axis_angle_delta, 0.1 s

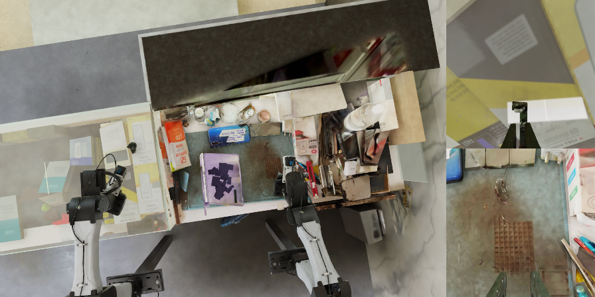R 329 -294 76, 51 5 -86, -8 -99 -10, 24. L 341 285 172, 0 0 -100, -50 -87 0, 10. Camera 401 -88 1298, 4 -1 -100, -15 -99 0

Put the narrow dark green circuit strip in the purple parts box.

right position: 0.0 0.0 0.0; rotation: -0.06 1.00 0.00 0.1; gripper: 2.3
left position: -0.2 0.0 0.4; rotation: 0.45 0.72 0.53 0.9; gripper: 0.0
